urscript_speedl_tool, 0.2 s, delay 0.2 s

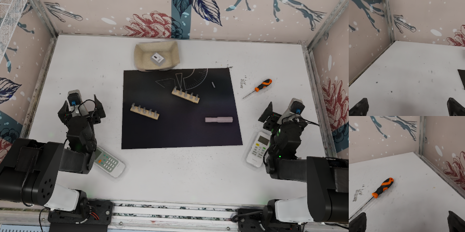R 399 785 385, 36 24 90, 93 4 -38, 93. L -309 779 410, -29 19 94, 96 6 28, 93. Camera 891, 2 91 42, 100 -2 0

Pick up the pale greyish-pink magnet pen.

speedl(in_tool([-0.052, -0.121, 0.068, 0.26, -0.61, -0.71]), a=5) # right
rq_move(146) # right
speedl(in_tool([-0.044, 0.123, -0.098, -0.58, -0.31, 0.21]), a=5) # left
rq_move(164) # left
